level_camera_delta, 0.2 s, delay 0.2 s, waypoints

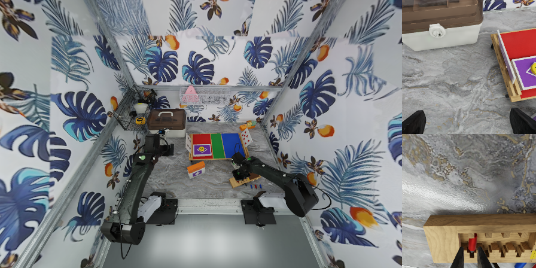R 269 849 288, -2 100 1, 96 1 29, 15. L -215 629 408, 7 68 73, 99 0 -10, 89. Camera 899, 1 78 63, 100 -1 0

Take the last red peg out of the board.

R502507498501498499499 L500499501500500500501
